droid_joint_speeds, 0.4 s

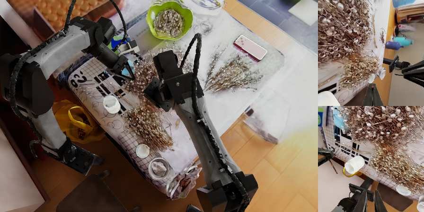R joints 46 121 121 -67 -17 57, 307 78 189, 4 47 -88, -13 -87 -47, 14. L joints 1 111 92 -75 51 12, 358 186 167, -3 -78 -63, -15 -62 77, 1. Camera 95 -54 786, 31 15 -94, 43 -90 0

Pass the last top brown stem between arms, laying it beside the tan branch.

[-0.03, 0.06, 0.30, -0.53, 0.24, -0.03, 0.86, 0.17, -0.01, -0.07, 0.10, -0.39, 0.54, 1.00]
